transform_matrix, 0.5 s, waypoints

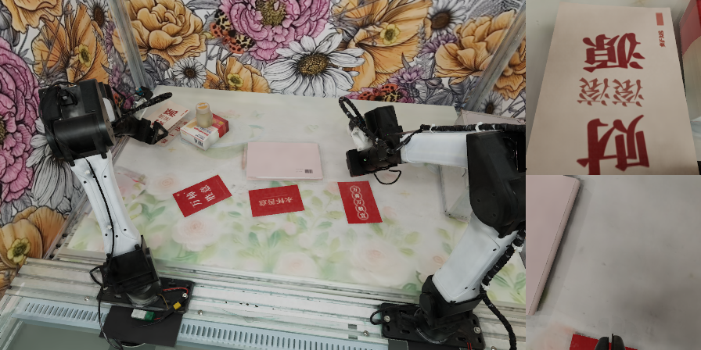R 388 -161 61, 51 23 -83, 36 -93 -3, 5. L 488 447 50, 69 -30 -66, -40 -92 0, 89. Camera -246 20 723, 65 7 -76, 11 -99 0
right matrix: 0.778 0.365 0.512 0.388 0.285 -0.931 0.230 -0.161 0.560 -0.033 -0.828 0.061; gripper: 0.005
left matrix: 0.605 -0.403 0.686 0.488 -0.269 -0.915 -0.300 0.447 0.749 -0.003 -0.662 0.050; gripper: 0.089

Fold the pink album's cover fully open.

right matrix: 0.785 0.335 0.521 0.393 0.278 -0.942 0.188 -0.167 0.554 -0.003 -0.833 0.049
left matrix: 0.609 -0.399 0.685 0.486 -0.259 -0.917 -0.303 0.447 0.749 0.007 -0.662 0.029; gripper: 0.084
